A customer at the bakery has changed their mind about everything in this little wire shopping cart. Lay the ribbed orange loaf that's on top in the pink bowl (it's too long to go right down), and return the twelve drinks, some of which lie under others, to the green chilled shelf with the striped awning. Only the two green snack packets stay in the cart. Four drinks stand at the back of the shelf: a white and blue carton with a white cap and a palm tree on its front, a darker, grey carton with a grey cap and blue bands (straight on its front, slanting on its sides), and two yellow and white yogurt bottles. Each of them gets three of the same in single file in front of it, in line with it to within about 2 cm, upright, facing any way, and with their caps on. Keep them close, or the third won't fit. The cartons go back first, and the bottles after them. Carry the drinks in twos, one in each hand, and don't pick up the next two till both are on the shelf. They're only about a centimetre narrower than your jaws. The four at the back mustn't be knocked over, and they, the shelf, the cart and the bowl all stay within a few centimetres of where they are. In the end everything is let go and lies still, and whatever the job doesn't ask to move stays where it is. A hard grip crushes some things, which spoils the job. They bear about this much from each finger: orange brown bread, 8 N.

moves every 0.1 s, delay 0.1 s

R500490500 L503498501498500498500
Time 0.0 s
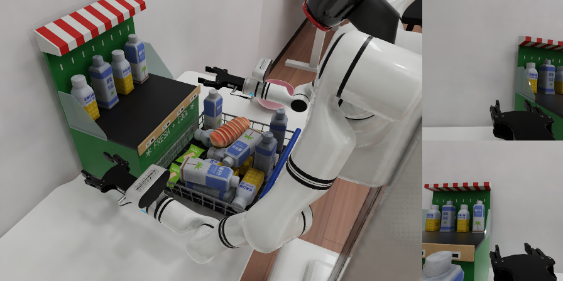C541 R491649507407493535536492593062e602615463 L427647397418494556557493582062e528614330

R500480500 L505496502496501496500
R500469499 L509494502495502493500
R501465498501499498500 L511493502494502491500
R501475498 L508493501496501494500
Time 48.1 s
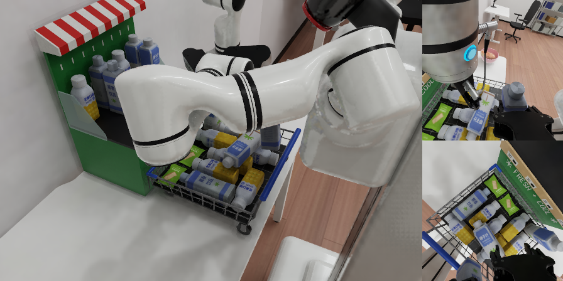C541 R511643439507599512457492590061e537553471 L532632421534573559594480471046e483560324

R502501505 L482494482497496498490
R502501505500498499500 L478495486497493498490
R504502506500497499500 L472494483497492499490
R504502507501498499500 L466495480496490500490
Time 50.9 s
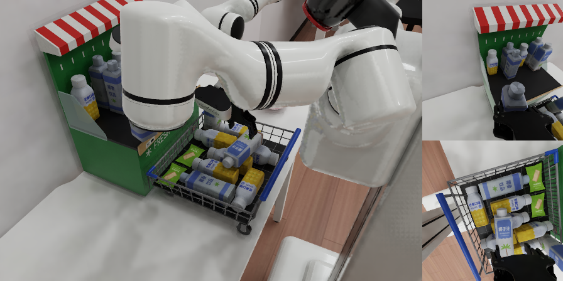C541 R519651430518596522423500564061e533559456 L454616414455573551573498568046e485543319

R499501497 L486496502501495503490
R500501496 L489496502501496503490
R500500495500498500500 L489496501500496502490
R500500495 L490496501500496502490
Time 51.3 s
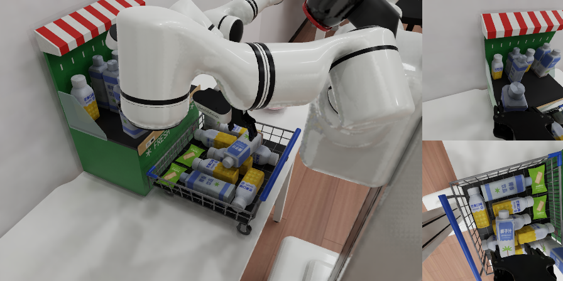C541 R519651428518596522422500563061e532560453 L450615415450571549569499572046e484545322

R499501495500498499500 L490496500501496502490
R499501495 L490497500500497502490
R500501495 L490497500500496502490
R500500498 L493498500500497501490
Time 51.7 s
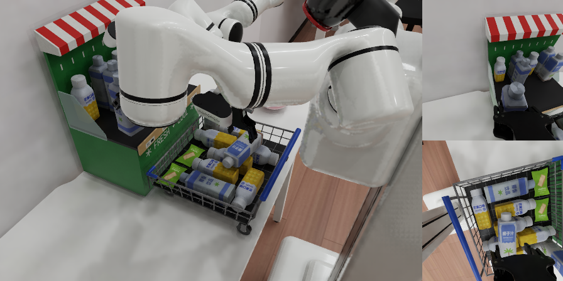C541 R519651426519596522421501562061e532560451 L447614416446570547566499575046e483546324

L496499499
L496499498
L497498499
L497498498
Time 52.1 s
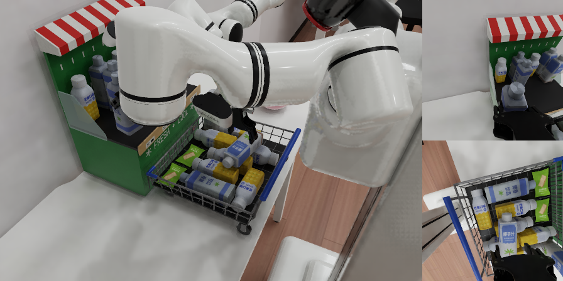C541 R519651426519596522421501562061e532560451 L447614416447570547566499575046e483546325

L496498498
L497499498
L498500499
hold
hold
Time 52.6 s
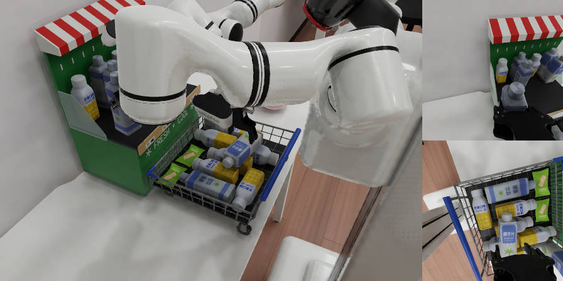C541 R519651426519596522421501561061e532561451 L446614416446570547565500576046e483546325

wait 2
R501507502501499500500
R502514504
R503519504
R503519504
R504518504
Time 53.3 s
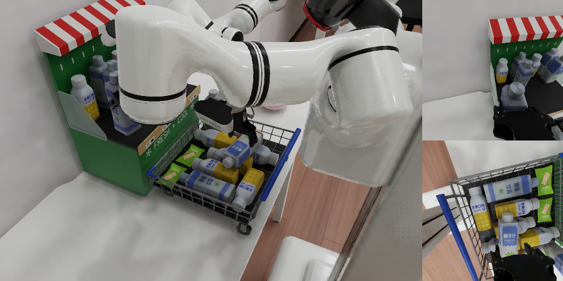C541 R519657428519595523421501561061e533563451 L446614416446570547565500576046e483546325

R504518504
R504518504
R503517504
R502513503
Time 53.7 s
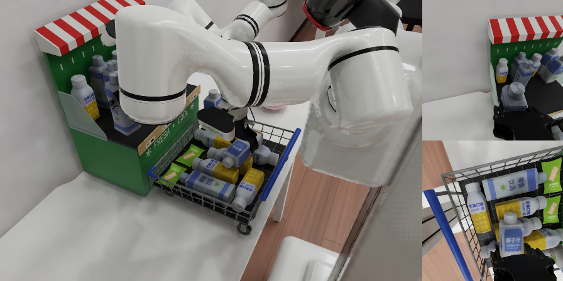C541 R521664430519595523421501561061e533567452 L446614416446570547565500576046e483546325

R502509501
R501505500500500500460
R500503500500500500460
R500502500500500500460
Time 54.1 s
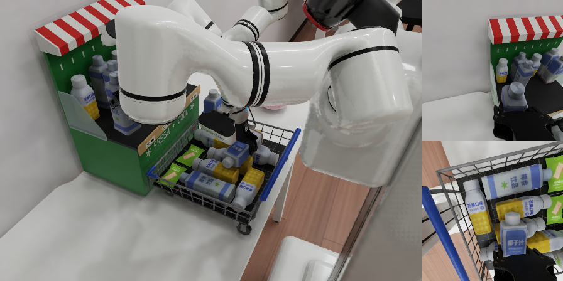C541 R521666430519595523421501561049e534568452 L446614416446570547565500576046e483546325

R500502500500500500460e499496499
R500502500500500500460e499496499
R500496500
R500491500
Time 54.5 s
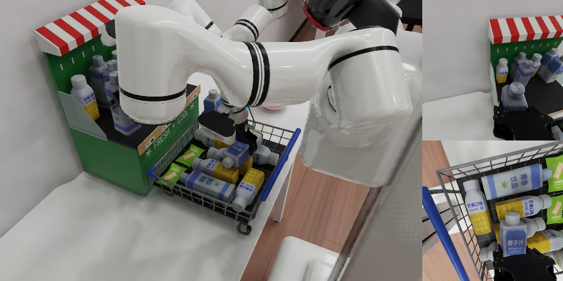C541 R521665430519595523421501561049e533567452 L446614416446570547565500576046e483546325

R500486500
R500483501
R500479501
R499476501
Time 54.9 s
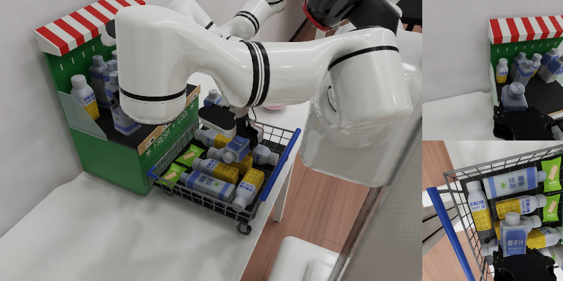C541 R521659430519595523421501561049e533564453 L446614416446570547565500576046e483546325

R499485500
R500495500
hold
hold
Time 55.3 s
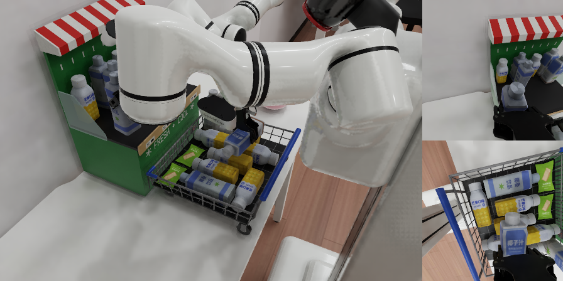C541 R521655430519595523421501561049e533561455 L446614416446570547565500576046e483546325

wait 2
R497497503499502503490
R494495504499504506490
R488491508498506510490
R485489508497508513490
